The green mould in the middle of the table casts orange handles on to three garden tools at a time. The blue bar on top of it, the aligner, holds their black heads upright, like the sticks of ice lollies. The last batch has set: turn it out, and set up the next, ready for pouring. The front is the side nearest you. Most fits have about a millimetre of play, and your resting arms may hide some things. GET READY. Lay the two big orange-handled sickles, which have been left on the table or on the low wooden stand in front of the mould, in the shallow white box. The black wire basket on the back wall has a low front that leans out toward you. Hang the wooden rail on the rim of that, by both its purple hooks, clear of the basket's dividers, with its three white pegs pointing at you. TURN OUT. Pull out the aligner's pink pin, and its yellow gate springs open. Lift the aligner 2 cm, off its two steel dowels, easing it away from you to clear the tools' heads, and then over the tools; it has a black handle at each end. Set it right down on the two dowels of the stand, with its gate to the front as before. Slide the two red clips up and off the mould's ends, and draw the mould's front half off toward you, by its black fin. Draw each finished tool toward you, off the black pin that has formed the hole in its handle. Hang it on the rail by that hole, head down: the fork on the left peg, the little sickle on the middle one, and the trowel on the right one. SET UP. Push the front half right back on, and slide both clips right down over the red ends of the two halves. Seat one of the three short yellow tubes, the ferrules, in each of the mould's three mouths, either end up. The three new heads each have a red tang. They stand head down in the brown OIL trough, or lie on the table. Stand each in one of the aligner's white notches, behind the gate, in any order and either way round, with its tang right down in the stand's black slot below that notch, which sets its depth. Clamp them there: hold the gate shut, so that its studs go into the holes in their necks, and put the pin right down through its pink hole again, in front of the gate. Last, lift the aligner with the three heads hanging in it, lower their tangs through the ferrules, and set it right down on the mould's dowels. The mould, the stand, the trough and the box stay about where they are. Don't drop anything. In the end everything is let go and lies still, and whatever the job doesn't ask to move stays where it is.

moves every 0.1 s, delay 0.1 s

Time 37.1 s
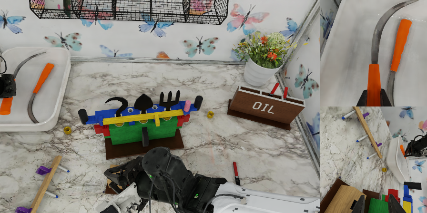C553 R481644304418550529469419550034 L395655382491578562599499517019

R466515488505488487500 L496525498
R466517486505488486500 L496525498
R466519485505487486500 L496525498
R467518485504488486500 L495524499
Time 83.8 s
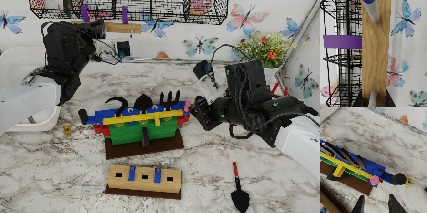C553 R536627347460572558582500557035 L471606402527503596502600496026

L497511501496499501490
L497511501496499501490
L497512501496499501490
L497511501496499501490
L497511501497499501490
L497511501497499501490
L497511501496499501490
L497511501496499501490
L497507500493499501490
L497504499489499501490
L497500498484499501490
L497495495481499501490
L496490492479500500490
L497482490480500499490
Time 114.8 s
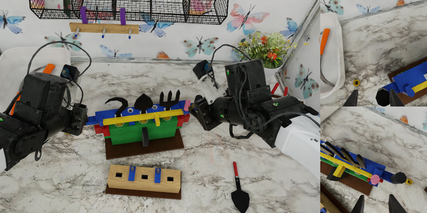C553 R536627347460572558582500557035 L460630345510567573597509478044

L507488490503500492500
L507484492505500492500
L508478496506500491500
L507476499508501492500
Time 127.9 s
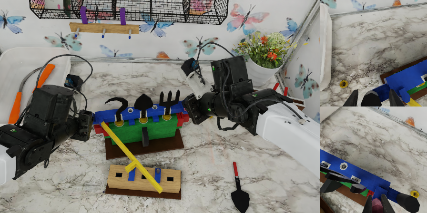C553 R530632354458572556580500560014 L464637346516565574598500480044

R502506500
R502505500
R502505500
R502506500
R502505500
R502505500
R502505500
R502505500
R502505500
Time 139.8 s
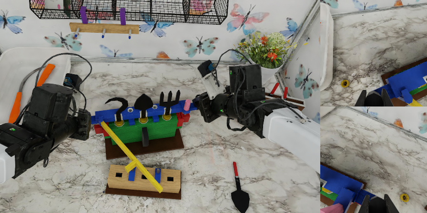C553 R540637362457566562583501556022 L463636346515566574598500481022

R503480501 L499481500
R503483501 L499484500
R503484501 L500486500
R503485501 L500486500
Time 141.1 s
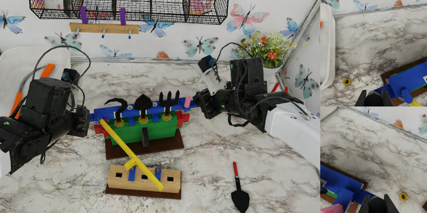C553 R540634361457567561582502557022 L463633345514567573598500481022

R503492501 L501494502
R503492501 L501494502
R503492501 L501494502
R503492501 L501494502
R503492501 L501494502
R503492501 L501494502
R503492501 L501495502
R503493501 L501495502
R502493501 L501495502
R501495501 L501496502
R501496501 L501497502
R501496501 L501497502
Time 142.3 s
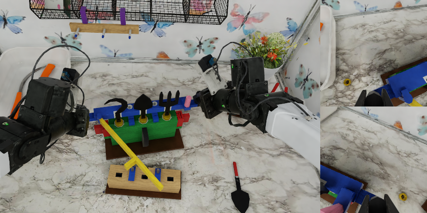C553 R540633361457566561582501557022 L463632345514567573598500481022

R500496504 L500497505
R500495507 L500497508
R499495510 L499496510
R499495512 L499496513
R498495515 L498496516
R497494518504501501490 L498496518
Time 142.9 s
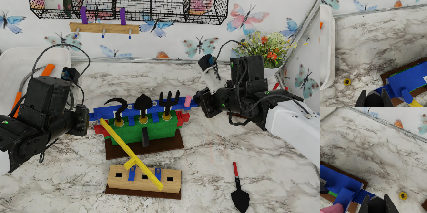C553 R540633361457568560582502557022 L463632346514568572598499481022

R498494517504501501490 L498496517503500500490
R498494515505500501490 L498495515504500500490
R498494514505500501490 L499495513504500500490
R498493514505500501490 L499495513504500500490
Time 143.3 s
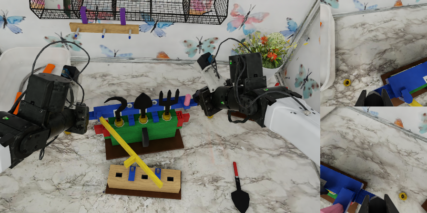C553 R540633362458569559583502556022 L463632347515568572598499481022

R498493513505500501490 L499495513504500500490
R498493513505500501490 L499495513504500500490
R498493513505501501490 L499495513504500500490
R498493514505501501490 L499495513504500501490
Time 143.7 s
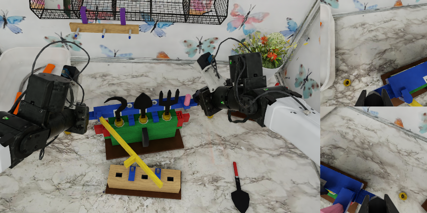C553 R540633362458569559583502556022 L463632347515568572598499481022

R498493513506500501490 L499495512504500500490
R498493513506500501490 L499496510504499500490
R498497510504500501490 L499500507
R499502507 L500505503
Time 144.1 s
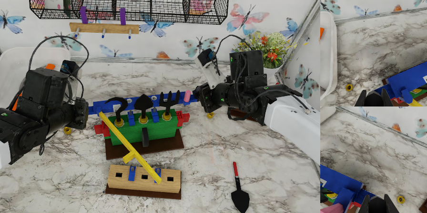C553 R540631364458566562583501556022 L462629349515566574598500480022

R499503506 L500506502
R499503506 L500506502
R499503506 L500506502
R499503505 L500506502
R499504505 L500506502
R499504505 L500506502
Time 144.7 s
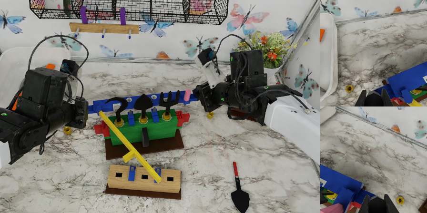C553 R540631365458566562583501556022 L462629350515565574598501480022

R499505505 L500506501
R499505504 L500506500
R499505504 L500506500
R499505504 L500506500
R499505504 L500506500
R499505504 L500506500
R499505504 L500506500
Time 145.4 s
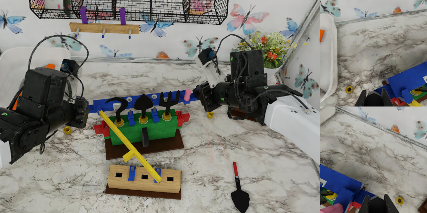C553 R540630365458566563583500555022 L462629350515565575598501480022

R499505504 L500506499
R499504503 L499505498
R500502502 L500504498
L500503498
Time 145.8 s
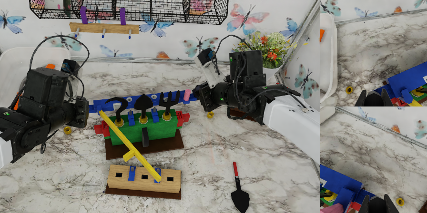C553 R540631366458566562583501556022 L462630350515565575598501480022

L500503498
R499488500501499499490 L499493497501499499490
R498476499502499498490 L498483496502499498490
R498460499502499498490 L498467496502499498490
R500449498 L497453495
R500444495 L497445493
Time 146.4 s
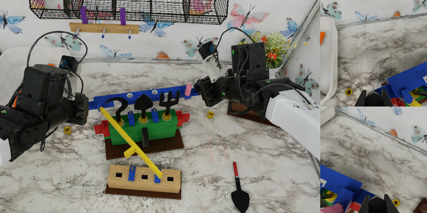C553 R540625367459565564583498556022 L463625352515563576598499481022

R499445492 L497444490
R501448485 L498443484
R501435484502501504490 L499424484507501501490
R500438488506501506490 L498424490513501501490
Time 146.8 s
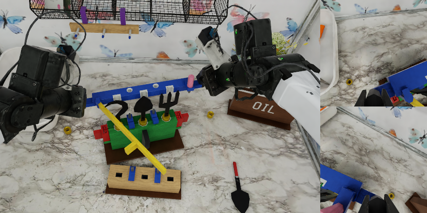C553 R540616365462572558582496558022 L463620348515573567598495483022

R500446479509502507490 L498431482516501501490
R501454468510502508490 L500439472517501501490
R504458456510502508490 L501443460518501501490
R504455465511502508490 L499443466519501500490
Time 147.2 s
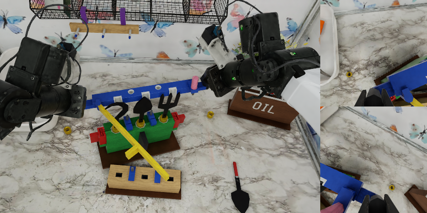C553 R542613359463574556582497557022 L464616343514575564598496482022

R502464467510504508490 L497453471518502499490
R500474469509505509490 L495461477517503498490
R500483464508506509490 L494469474516505499490
R502487460507507509490 L497472474516506498490
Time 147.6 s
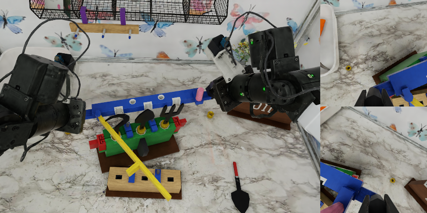C553 R543611349464572560582493557022 L465615334514574566598498481022

R503493461505508509490 L499477479515507498490
R503501462503510509490 L499484484515508498490
R502510462500511509490 L499492485512509497490
R502519461498511509490 L498501483509509497490
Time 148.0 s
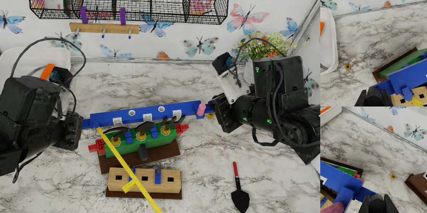C553 R544611339467565568585489552022 L465616328518568571597500475022

R503527459495512508490 L499510482505509498490
R503535457492512507490 L501522480501510498490
R503539458491510505490 L501533477496510498490
R503545457490509503490 L500542473492510499490
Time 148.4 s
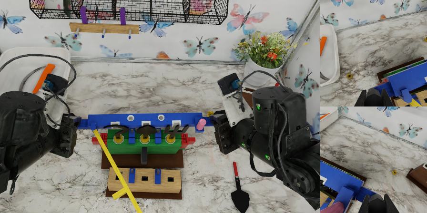C553 R544614330470559575590490543022 L465615327523557579595504469022

R503552456488509503490 L502551472489511499490
R504554456488509503490 L503555472488511499490
R505553460488508503490 L503553474488510499490
R504554466487507503490 L503555475487508499490
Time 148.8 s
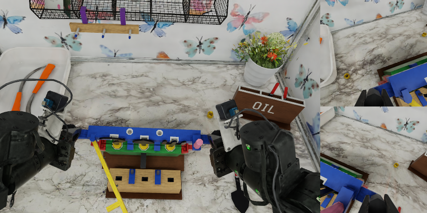C553 R543622322475556579593490537022 L464622324528554579593505463022

R504552471486505503490 L503553477487507500490
R504552474485504503490 L502552477486506500490
R504550475484504504490 L502550477485506500490
R504550476483503504490 L501550476483506501490
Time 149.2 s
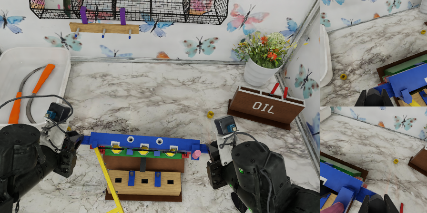C553 R544627319478553582594489533022 L465628324531551580592505461022

R503550476482502504490 L501551475482506501490
R504551476482502503490 L501552474481506501490
R504553475481502503490 L502555473480505501490
R504556474480501502490 L502558472479506502490
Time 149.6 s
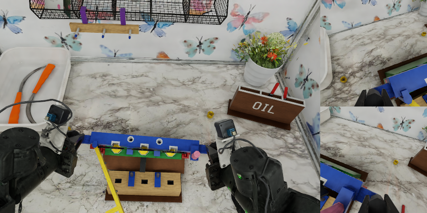C553 R543628319478550584594489531022 L465628325531548582592506461022

R504558473478501502490 L501561471478506502490
R504559472477500501490 L501562470477506502490
R504558472477500501490 L502562469476506503490
R504556471477500501490 L502561468475506503490
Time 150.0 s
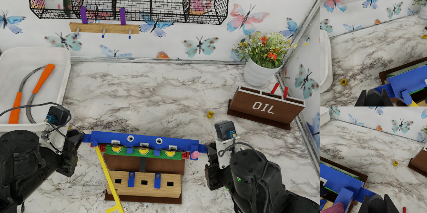C553 R543629320478548585595490530022 L464629326532544584592507462022

R504554471477500501490 L501560468474506503490
R504554471477500501490 L501560467474506503490
R504554471477500501490 L501560467474506503490
R504554471477500501490 L501560467474506503490
R504554472477500500490 L501561467474506503490
R504554472477500500490 L501561467474506503490
R503542478482500500490 L501547474480505502490
R503529484487500501490 L501534482485503502490
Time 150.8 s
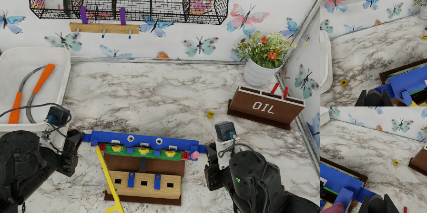C553 R543629320478548585595490530022 L464629326531544584592507462022

R501518490492500500490 L501521489491502501490
R500508496497500500490 L501509496497500500490
R501514493494500500490 L501513493495501500490
R501517490493499500490 L502518490493501500490
R501521487491499500490 L503522487491502500490
R502524485490499500490 L503525485489502500490
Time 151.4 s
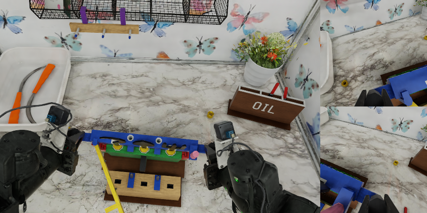C553 R543630320479548585595490529022 L464629327530543585593508463022

R502527484488499500490 L502529484488501500490
R502531482487499500490 L502533482487501500490
R502534480486499500490 L502537480485502500490
R503538478484499500490 L502540479484502500490
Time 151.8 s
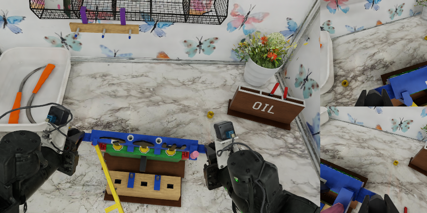C553 R543630320479548585595490529022 L464629327530543585593508464022

R503541477483499500490 L503544477482502500490
R503545475482499500490 L503548475480502500490
R503546474481499500490 L503551474479503500490
R503548473480499500490 L502553473478503501490
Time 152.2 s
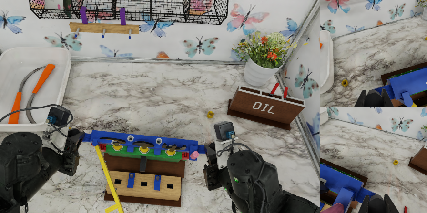C553 R543630320479548585595491529022 L464629327529543586593508465022

R503549473479498500490 L502554472478503501490
R503551472479498500490 L502557471476503501490
R503553470478498500490 L502560469475503501490
R503556469477498500490 L502562468474504501490
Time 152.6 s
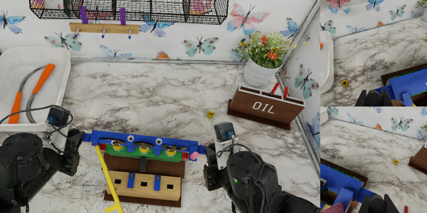C553 R543631320479548585595491529022 L464629327529542586594507465022

R503555469477498500490 L502562468474504501490
R503555469477498500490 L502562468474504501490
R503555469476498500490 L502562468473504502490
R503555469476498500490 L502562468473504502490
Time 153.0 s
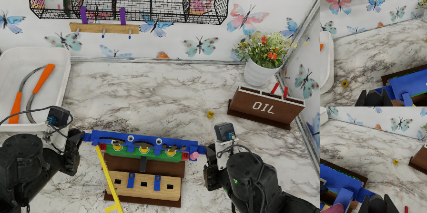C553 R543631320479548585595491528022 L464629327529541587594507466022

R503555469476498500490 L502562468473504502490
R503555469476498500490 L502562468473504502490
R503555469476498499490 L502562468473504502490
R503555469476498499490 L502562468473504502490
R502543476482498499490 L502549475479503501490
R502530483487499500490 L501535482485502501490
R501519489492499500490 L501522488491501501490
R500508496497499500490 L501509495497500500490
R501513493495499499490 L502513492495501500490
R501516491493499499490 L502518490493501500490
R501520488491499499490 L502522487491501499490
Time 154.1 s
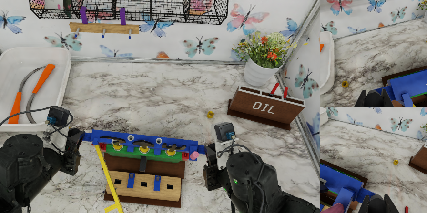C553 R543631320479548585596491528022 L464629327528540587594507467022

R501523486490498499490 L503526484490501499490
R502527485488498499490 L503530482488501499490
R502530483487498499490 L503534480487501499490
R502533481485498499490 L503538478485501499490
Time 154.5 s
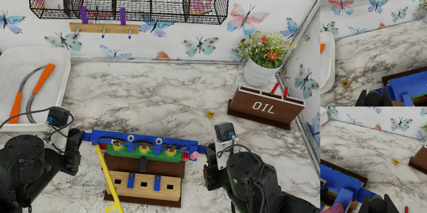C553 R543631320479548585596491528022 L464629327527540588594507468022

R502536479484498499490 L503542476483502499490
R502540478483498499490 L503546474481502500490
R502542476482498499490 L503550473480503500490
R502545475481497499490 L503553471479503500490
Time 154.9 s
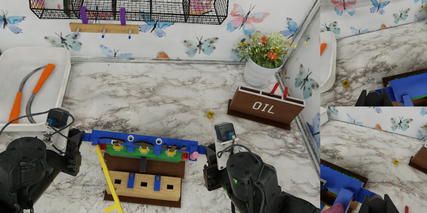C553 R543631320479548585596492528022 L464629327525539589595506471022

R502547474480497499490 L503556470478504501490
R502548473479497499490 L503558469476504501490
R502551472478497499490 L503560468475505501490
R503553471477497499490 L503563466474505502490
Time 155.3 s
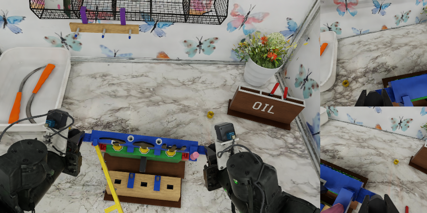C553 R543631320479548585596492528022 L464629327524538590596505472022

R503555470477497499490 L503566465473505502490
R503555470477497499490 L503566465473506502490
R503555470477497499490 L503566466473506502490
R503555470477497498490 L503566466473507502490
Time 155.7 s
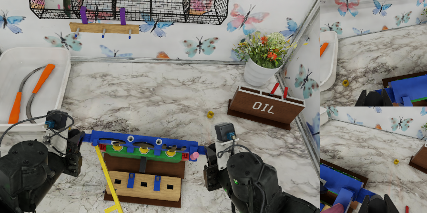C553 R543631320479548585596492528022 L464628327523537590596505473022

R503555470477497498490 L503566466473507502490
R503555470477497498490 L503565466473507502490
R503555470477497499490 L503565466472507503490
R503555470477497499490 L503566466472507503490
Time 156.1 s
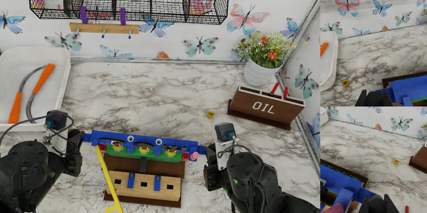C553 R543631320479548585596492528022 L464628327523537590596504474022

R503555470477497499490 L503565466473507503490
R503555470477497498490 L504564466473507502490
R503555470477497498490 L503565466473507502490
R503555470476497498490 L503565466473507503490
R503555470477497499490 L503565466472507503490
R503554470477497499490 L503565466472507503490
R500500500500500500490 L500500500500500500490
R500500500 L500500500
R500503499 L501503499
R499504497 L503504496498502500490
R500504496 L503505495497502500490
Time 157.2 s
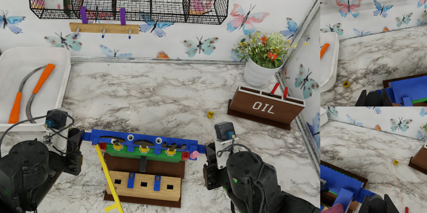C553 R543631321479547586596492528022 L464628328522536591597505474022

R500505495 L503505495497502500490
R500504495 L503505495497503500490
R500504502493499500490 L504506502493503500490
R501504510489499500490 L505507509489503500490
R500505515486498500490 L506508515485503500490
R500505515484498500490 L507510515483503500490
